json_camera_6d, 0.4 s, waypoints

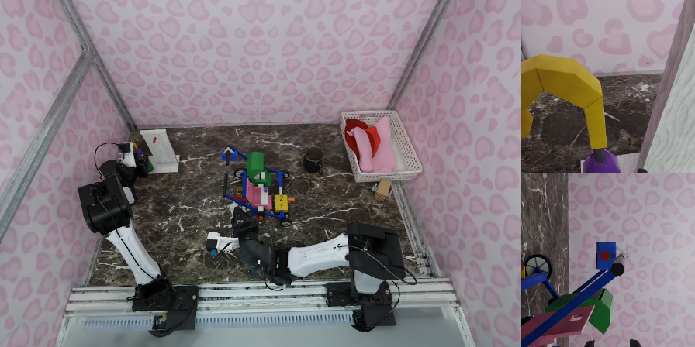R -68 118 851, -36 -73 59, -3 -62 -79, 21. L -467 -67 1110, 7 -67 74, 100 2 -8, 38. Camera 986, 0 -55 -83
{"right": {"position": [-0.068, 0.118, 0.851], "rotation": [-0.934, 0.298, -0.198, -0.031, -0.618, -0.786], "gripper": 0.021}, "left": {"position": [-0.467, -0.067, 1.110], "rotation": [-0.037, -0.739, -0.672, 0.997, 0.018, -0.075], "gripper": 0.038}}

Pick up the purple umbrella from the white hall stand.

{"right": {"position": [-0.068, 0.118, 0.851], "rotation": [-0.935, 0.293, -0.200, -0.027, -0.622, -0.783], "gripper": 0.020}, "left": {"position": [-0.467, -0.067, 1.110], "rotation": [-0.048, -0.743, -0.667, 0.997, 0.006, -0.078], "gripper": 0.000}}
